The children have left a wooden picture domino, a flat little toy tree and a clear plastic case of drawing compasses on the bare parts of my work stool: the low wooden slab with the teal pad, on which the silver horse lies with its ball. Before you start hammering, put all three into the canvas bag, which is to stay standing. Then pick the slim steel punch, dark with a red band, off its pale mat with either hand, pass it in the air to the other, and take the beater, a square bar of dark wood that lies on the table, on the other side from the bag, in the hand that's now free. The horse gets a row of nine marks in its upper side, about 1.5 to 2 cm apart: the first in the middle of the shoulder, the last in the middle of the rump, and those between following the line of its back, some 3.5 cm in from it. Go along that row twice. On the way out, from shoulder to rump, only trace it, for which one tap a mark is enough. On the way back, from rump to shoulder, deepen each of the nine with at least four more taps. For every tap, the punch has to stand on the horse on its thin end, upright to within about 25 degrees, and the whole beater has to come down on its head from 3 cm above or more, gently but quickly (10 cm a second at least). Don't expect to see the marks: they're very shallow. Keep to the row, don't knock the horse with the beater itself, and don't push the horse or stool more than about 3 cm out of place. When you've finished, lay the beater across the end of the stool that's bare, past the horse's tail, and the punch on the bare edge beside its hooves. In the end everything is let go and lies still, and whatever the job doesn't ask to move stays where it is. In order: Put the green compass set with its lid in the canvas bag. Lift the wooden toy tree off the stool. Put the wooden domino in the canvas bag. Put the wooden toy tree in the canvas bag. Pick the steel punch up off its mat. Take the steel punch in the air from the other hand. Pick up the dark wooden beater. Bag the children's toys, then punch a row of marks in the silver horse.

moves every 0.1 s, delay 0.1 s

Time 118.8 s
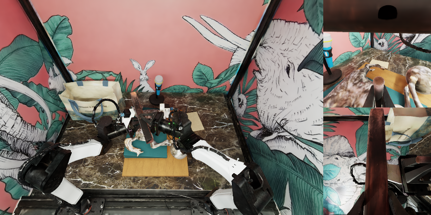C550 R475653355409503542501600496031 L478676369589508545545496411009

R502547501 L499509500
R502547502 L499505501500499500492
R502516502 L499505501
R503494501 L499505501
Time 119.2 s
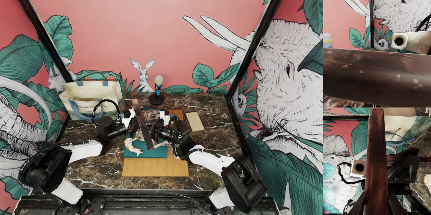C550 R475664355409500542500600499031 L478676369589507545546496411009

R503480501497500497490 L499505500
R503466501497500497490 L499498500500499500492
R503455500 L500490500501500499492
R503456499 L500483501503500499492
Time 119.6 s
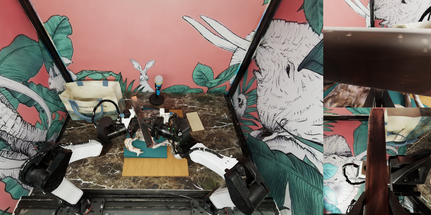C550 R474656355409500542500600499031 L478676369589507546546496411009

R503477499497500497490 L500477500
R503498499495500496490 L500470500
R501511491494499496490 L498471492503499499492
R499512483495499496490 L496477483503499498492
